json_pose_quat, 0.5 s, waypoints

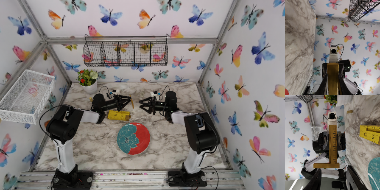R 368 -60 197, 20 98 -9, -11 -7 -99, 43. L 416 13 188, 33 -94 2, 11 5 99, 18. Camera -121 -63 884, 63 -1 -77, -1 -100 0
{"right": {"position": [0.368, -0.060, 0.197], "rotation": [0.673, -0.731, 0.106, -0.037], "gripper": 0.043}, "left": {"position": [0.416, 0.013, 0.188], "rotation": [0.709, 0.683, 0.158, 0.077], "gripper": 0.018}}

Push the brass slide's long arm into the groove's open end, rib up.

{"right": {"position": [0.372, -0.034, 0.197], "rotation": [0.677, -0.727, 0.108, -0.040], "gripper": 0.044}, "left": {"gripper": 0.011}}
